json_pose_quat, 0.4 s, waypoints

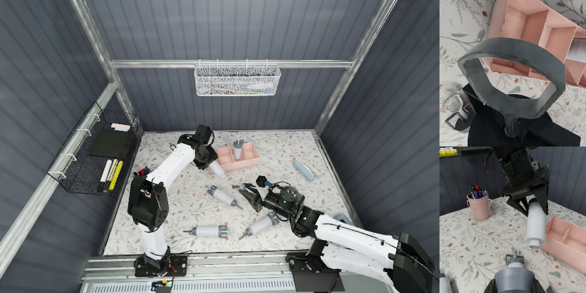R 224 -30 222, 58 79 -19, 80 -59 0, 31. L 396 106 168, 33 -28 -90, 46 -78 41, 44. Camera -127 74 900, 64 -1 -77, -2 -100 0
{"right": {"position": [0.224, -0.030, 0.222], "rotation": [0.289, -0.688, -0.346, -0.569], "gripper": 0.031}, "left": {"position": [0.396, 0.106, 0.168], "rotation": [0.185, 0.937, 0.271, 0.120], "gripper": 0.044}}

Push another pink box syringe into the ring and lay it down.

{"right": {"position": [0.228, -0.026, 0.205], "rotation": [0.278, -0.707, -0.369, -0.535], "gripper": 0.020}, "left": {"position": [0.361, 0.103, 0.163], "rotation": [0.242, 0.901, 0.357, -0.047], "gripper": 0.028}}
